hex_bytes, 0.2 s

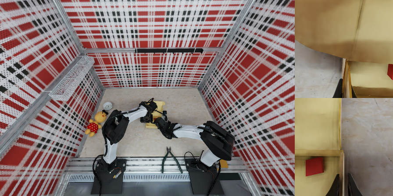R 132 760 358, 3 70 71, 100 0 -4, 15. L -12 770 365, -1 99 11, 100 1 1, 7. Camera 799, 0 77 64, 100 1 0

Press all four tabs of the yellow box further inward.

7FC7F57FC80E80180EDB8800800800800800800F06
